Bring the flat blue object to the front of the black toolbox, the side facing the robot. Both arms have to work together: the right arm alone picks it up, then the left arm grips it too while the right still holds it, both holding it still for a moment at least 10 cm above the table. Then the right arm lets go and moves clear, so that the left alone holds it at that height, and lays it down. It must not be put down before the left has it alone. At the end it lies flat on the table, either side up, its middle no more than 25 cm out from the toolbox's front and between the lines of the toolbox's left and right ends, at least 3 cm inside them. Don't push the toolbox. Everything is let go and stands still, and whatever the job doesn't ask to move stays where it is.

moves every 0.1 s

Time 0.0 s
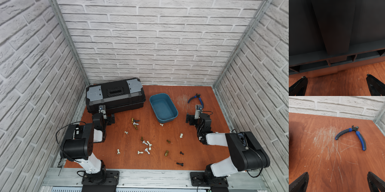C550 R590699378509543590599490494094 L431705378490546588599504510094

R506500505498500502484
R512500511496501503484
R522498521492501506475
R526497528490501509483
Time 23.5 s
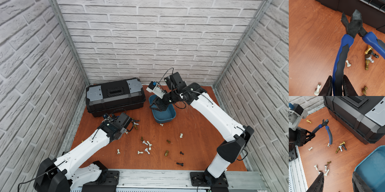C550 R510646357435573520545516588046 L457688339479585548579486559015

R500504494498497499500 L473533500500481500490
R499503495498497500500 L474531500500482500490
R499503496 L473536498499482501490
R499502497 L475538499500482501490
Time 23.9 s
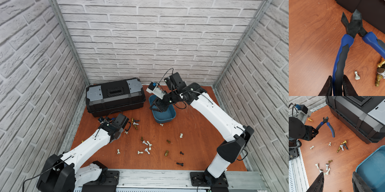C550 R510646355434573518543517589046 L450696340472586543568486572015

R499502499 L479533498500485501490
L484533497500489500490
L490530498501493500490
L492530497501495500490
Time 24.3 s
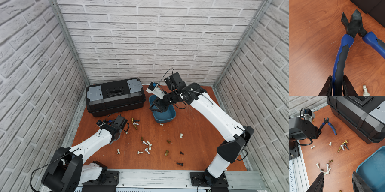C550 R510646355434573517542518589046 L446705341467585540560486579015

L493528495500496501490
L494524495500497500490
L495520496500497500490
L494518495
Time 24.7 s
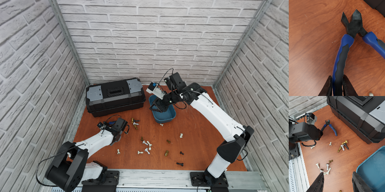C550 R510646355434573517542518589046 L446712341466585540558485580015

L494517493
L494517492498498501490
L494517491498498501490
L493515490498498502490
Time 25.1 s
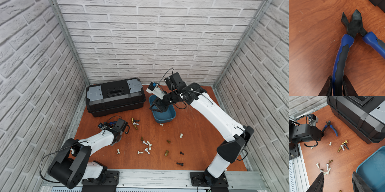C550 R510646355434573517542518589046 L446714342467585541558484580015

L493514490498498502490
L493512490498498502490
L493511489497498502490
L493510489497498502490
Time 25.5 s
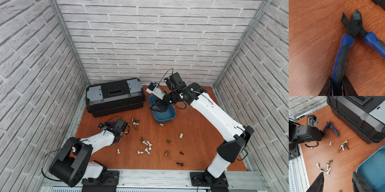C550 R510646355434573517542518589046 L446715342467585541558484580015

L493509488497498502490
L493509488497498502490
L493509488497498502490
L494508489497499502490
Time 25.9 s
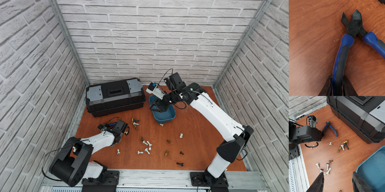C550 R509647355434574516542518589046 L445717341465585540557485581015

L496504493
L498502496
L498502497
L499502497
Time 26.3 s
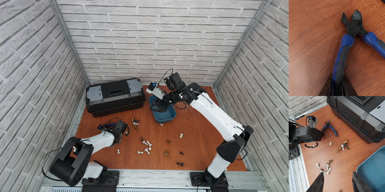C550 R509647355434574516542518589046 L444717340464585540557486581015

L499502497
L499502497
L499502497
L499502497
L500502497
L500502497498500499520
L500502497498500499520
L500502497498500499517
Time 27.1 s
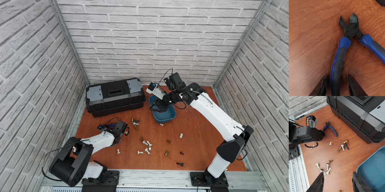C550 R509647355434574516542518589046 L444717341464584541557484581033

L500503494497500500500
L499503494497500500500
L500503494497500499500
L501491494
L503479493
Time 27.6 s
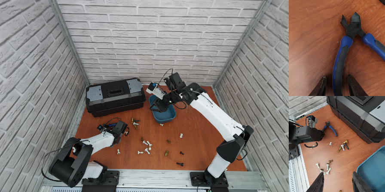C550 R509647355434574516542518589046 L443717339464585539557487581034

L506457493499500499522
L511437499502500498521
L513433501503501499516
L511440497502501500505
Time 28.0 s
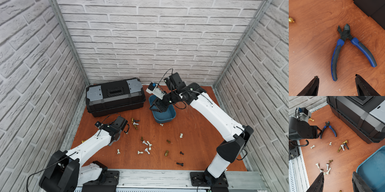C550 R509647355434574516542518589046 L445702338465585539556486582057

L505464493
L501480495
L500488500
L503488506504500500500
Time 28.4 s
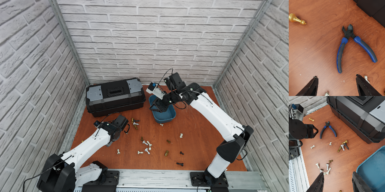C550 R509647355434574516542518589046 L445697334463587534556492582060

L505488510506500499500
L506487511506500498500
L506488511506501498500
L504491509505501499500
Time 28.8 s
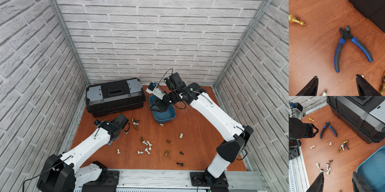C550 R509647355434574516542518589046 L446694335464586536556489582060

L502495506504500500500
L501498504
L501499503
L501499502
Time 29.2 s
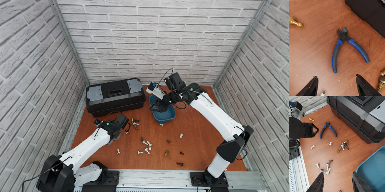C550 R509647355434574516542518589046 L446694336464585538556487582060

hold
hold
hold
hold
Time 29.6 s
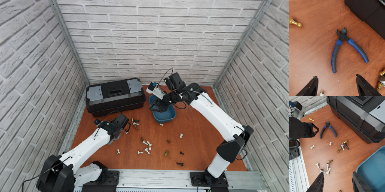C550 R509647355434574516542518589046 L447693337464585539556486582060

hold
hold
hold
hold
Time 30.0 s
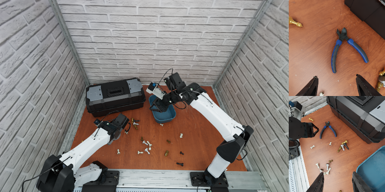C550 R509647355434574516542518589046 L447693337464585539556486582060

hold
hold
hold
hold
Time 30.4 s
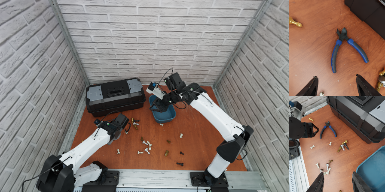C550 R509647355434574516542518589046 L447693337464585539556486582060

done
